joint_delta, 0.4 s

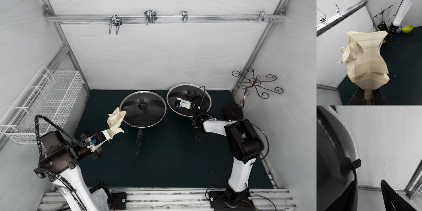R joints 20 111 61 41 21 -85, 532 -171 192, 99 -2 -12, 12 -3 99, 56. L joints 38 45 65 -82 73 93, 177 240 340, 70 -67 -26, -68 -52 -51, 9. Camera -131 58 883, 64 -2 -76, -1 -100 1

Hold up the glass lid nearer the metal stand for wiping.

R514447448450513508499 L500500500500500500491
